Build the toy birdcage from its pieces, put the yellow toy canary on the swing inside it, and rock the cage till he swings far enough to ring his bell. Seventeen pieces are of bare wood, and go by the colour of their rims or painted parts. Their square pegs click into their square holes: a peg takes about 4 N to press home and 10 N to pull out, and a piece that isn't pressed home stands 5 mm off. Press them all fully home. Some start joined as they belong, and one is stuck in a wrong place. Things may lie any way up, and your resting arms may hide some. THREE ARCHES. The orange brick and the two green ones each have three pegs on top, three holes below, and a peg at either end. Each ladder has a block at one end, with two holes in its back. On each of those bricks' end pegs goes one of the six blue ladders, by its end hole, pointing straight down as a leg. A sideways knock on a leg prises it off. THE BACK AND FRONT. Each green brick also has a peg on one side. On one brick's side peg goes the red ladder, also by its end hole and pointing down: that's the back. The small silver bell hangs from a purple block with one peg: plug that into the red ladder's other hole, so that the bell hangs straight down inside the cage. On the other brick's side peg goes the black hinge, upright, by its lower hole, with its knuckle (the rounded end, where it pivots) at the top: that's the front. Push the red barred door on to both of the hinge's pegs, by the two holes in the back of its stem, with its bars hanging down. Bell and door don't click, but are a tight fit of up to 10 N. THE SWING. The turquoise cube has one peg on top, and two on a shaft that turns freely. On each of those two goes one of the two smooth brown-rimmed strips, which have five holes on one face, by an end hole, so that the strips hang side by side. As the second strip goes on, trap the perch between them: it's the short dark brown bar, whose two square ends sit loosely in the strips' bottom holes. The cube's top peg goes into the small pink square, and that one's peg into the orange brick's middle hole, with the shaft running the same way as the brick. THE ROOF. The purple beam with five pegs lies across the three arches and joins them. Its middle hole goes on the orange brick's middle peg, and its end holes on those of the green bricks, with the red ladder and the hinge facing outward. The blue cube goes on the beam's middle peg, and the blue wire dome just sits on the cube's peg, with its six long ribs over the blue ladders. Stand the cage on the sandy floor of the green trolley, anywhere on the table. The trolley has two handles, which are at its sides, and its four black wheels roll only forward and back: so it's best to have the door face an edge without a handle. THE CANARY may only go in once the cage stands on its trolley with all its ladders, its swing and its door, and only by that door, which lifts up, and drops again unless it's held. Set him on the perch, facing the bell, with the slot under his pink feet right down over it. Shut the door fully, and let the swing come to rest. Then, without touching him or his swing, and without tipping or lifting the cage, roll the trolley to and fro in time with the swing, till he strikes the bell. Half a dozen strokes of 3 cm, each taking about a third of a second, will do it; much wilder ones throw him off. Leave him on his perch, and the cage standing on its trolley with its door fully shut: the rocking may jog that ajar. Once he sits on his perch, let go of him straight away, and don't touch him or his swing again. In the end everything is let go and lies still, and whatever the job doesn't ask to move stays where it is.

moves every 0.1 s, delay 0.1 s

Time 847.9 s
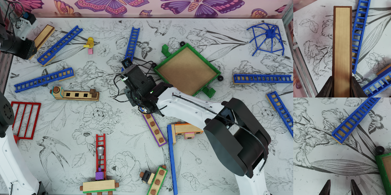C567 R489706350480577561586484548031 L397696382514590541588508453031

R461498481522504495500 L546476452499553502490
R458502481520505499500 L544484452499550498490
R454499481519505503500 L542486455500547496490
R448489483518505508500 L543488453500547492490
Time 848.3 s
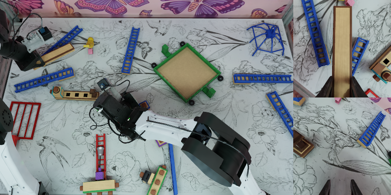C567 R474709339482566573583470547031 L409694367528593524556504418031

R445482485518505513500 L545490449500548489490
R451482487515506514500 L544490448501546486490
R459485488513506514500 L541489450502543484490
R467488490510506512500 L529494467504530487490
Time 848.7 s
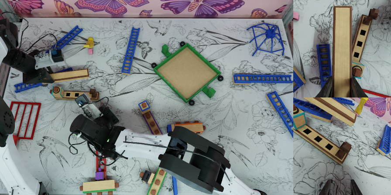C567 R456709331476554581585471544031 L420698352542591503517496401031

R471489491508505512500 L518499483505518490490
R481489497506505509500 L511495495506509493490
R491489501505505507500 L506493499505505495490
R498490505504505504500 L504493499503504497490
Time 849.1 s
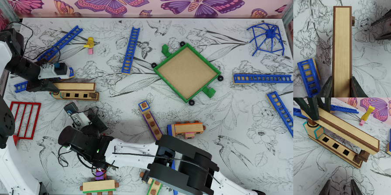C567 R447709327472548584587476543031 L424699346549587497499497400031

R500491505504504503500 L504493498502503497490
R500492505503504502500 L503493497501503497490
R499493504503503502500 L503493497501502497490
R499494504502503502500 L503493496
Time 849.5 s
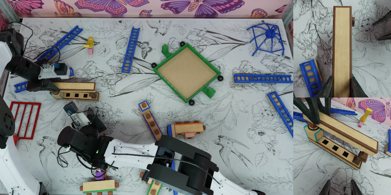C567 R447707328473546585588477540031 L425700347550587498497499400031

R500497502 L503493497
L502493497
L501493499
L501494501
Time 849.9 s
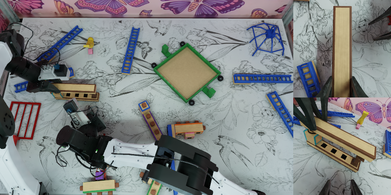C567 R447706329475544586590477538031 L425699345551586496495498400031

L501494502
L500495503
L500497502
L499499502
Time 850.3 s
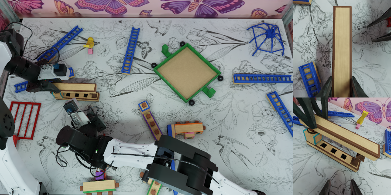C567 R447706329475544586590477538031 L426698345552586497495499400031

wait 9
L499503501500501501490
L499506501500502502490
L499506500
L498506500
L498506500
L498506500
L498506500
L498506500
L498506500
L498505500
L499505499
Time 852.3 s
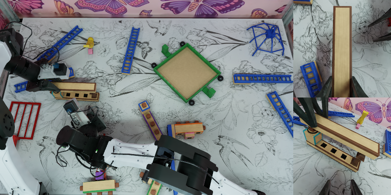C567 R447706329475544586590477538031 L426698346551586497495500400031

L500505499
L500504499
L501504499
L501503499
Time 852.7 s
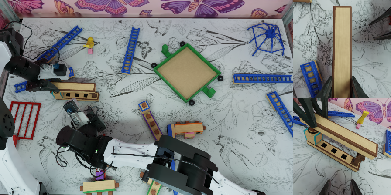C567 R447706329474544586590477538031 L425698346550587497495500400031

L501503499
L501503499
hold
hold
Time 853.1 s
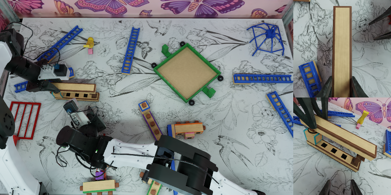C567 R447706329474544586590477538031 L425699346550587497494499400031

hold
hold
L501501499
L501503499499501500490
L501503499
L500503499
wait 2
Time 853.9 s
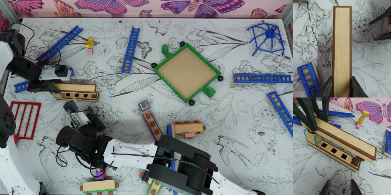C567 R447706329474544586590477538031 L426700346550586496494499400031

hold
L499501499
L498502499
L498502499
L499502499
L499502499
L499502499
L499502499
L499502499
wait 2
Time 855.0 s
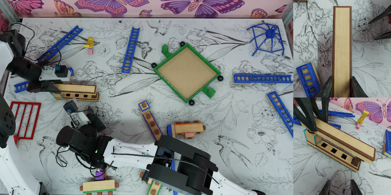C567 R447706329474544586590477538031 L425700345550587495493499400031

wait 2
L499504500
L499508500499500501490
L495515498498500503490
L492521497497501506490
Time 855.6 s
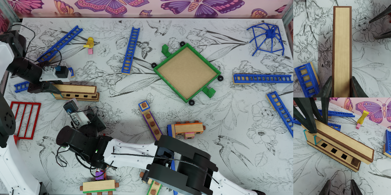C567 R447706329474544586590477538031 L425701345550587495493498400031

L489526496496501508490
L487529495495502509490
L487526495495501509490
L487525495495501509490
